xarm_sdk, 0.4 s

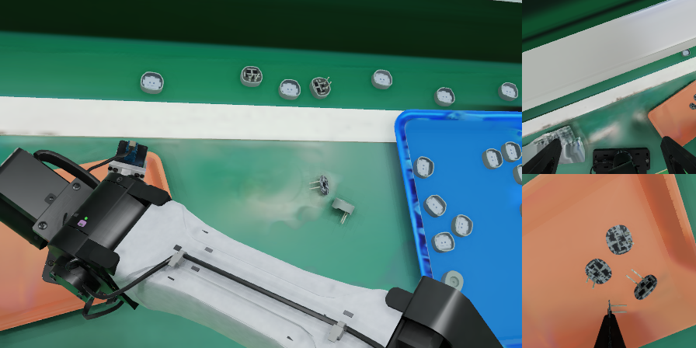R 141 29 33, 16 1 -99, 9 -100 0, 1. L 189 353 302, 47 -1 -88, 0 -100 1, 94. Camera 0 1 705, 40 -15 -90, 25 -93 26
right.set_servo_cartesian([140.7, 29.2, 32.5, 179.7, -9.5, 5.1])
right.set_gripper_position(10)
left.set_servo_cartesian([189.2, 353.4, 302.1, 179.6, -28.0, 0.1])
left.set_gripper_position(848)

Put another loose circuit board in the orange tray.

right.set_servo_cartesian([141.2, 29.1, 32.6, 179.7, -9.6, 5.1])
right.set_gripper_position(361)
left.set_servo_cartesian([189.2, 353.3, 302.2, 179.6, -28.0, 0.0])
left.set_gripper_position(850)
